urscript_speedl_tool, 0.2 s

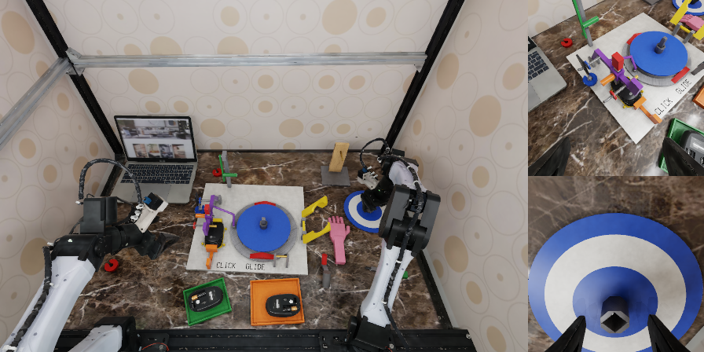R 394 843 573, -3 99 9, 91 -1 41, 60. L -277 689 390, 51 67 54, 73 0 -68, 90. Camera 879, 0 76 65, 100 0 0

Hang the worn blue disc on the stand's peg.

speedl(in_tool([-0.004, -0.001, 0.027, 0.00, 0.00, 0.00]), a=5) # right
rq_move(90) # right
speedl(in_tool([0.000, 0.000, 0.000, 0.00, 0.00, 0.00]), a=5) # left
rq_move(9) # left
